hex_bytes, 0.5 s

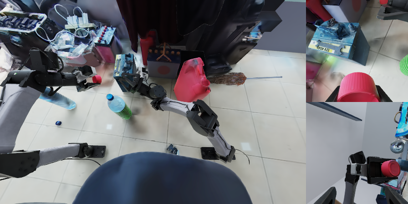R -154 420 304, -83 -49 28, -45 87 18, 74. L -302 446 311, 59 67 45, 31 33 -89, 47. Camera 725, -1 92 38, 100 1 0

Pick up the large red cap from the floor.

8007F580B800800800347A3686A8AF8AA9DC7E28CA
